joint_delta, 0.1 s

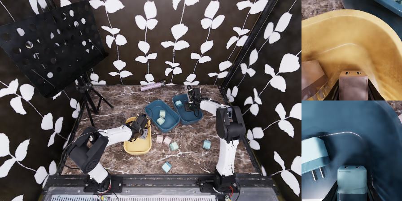R joints 9 120 83 -24 3 4, 496 -230 26, 48 3 -88, 8 -100 0, 41. L joints -36 91 45 -15 -10 -17, 300 115 22, 46 -14 -88, -30 -95 0, 42. Camera -129 59 867, 64 0 -77, 0 -100 1

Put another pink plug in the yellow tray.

R496484517464484482515 L499483518461499499515
